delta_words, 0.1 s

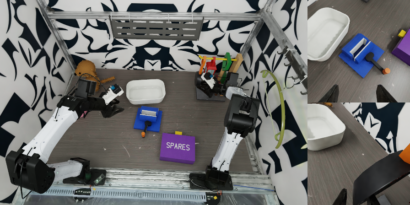R 272 788 664, -73 39 56, 53 -19 83, 26. L -163 691 454, 66 66 36, 49 -2 -87, 50. Camera 925, 0 82 57, 100 0 0

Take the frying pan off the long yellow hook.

R down 11 away 1 tipnear 1 cw 1 tipright 1 open 1 L right 0 close 1
